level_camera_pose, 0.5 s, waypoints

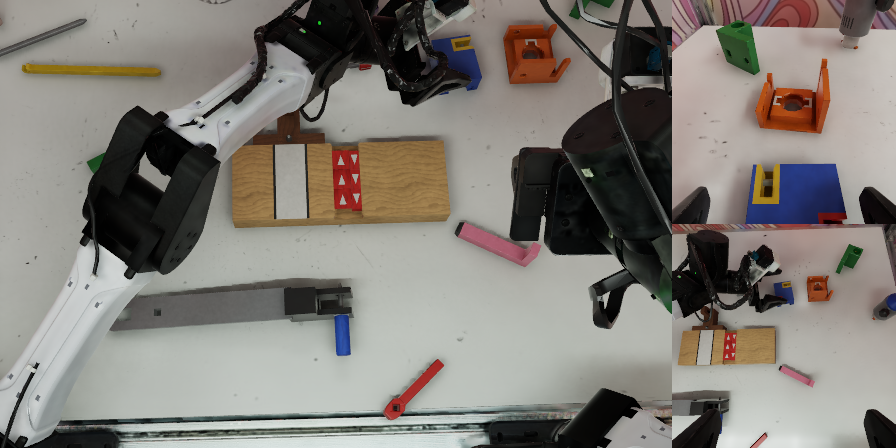R 210 514 212, -2 77 64, 100 0 3, 92. L 177 803 493, 89 42 19, 19 3 -98, 91. Camera 854, 4 95 31, 100 -4 0
R552629303498577564600500503092 L544701373589542519519503402091

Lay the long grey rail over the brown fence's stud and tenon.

L545707372588545517519500402091
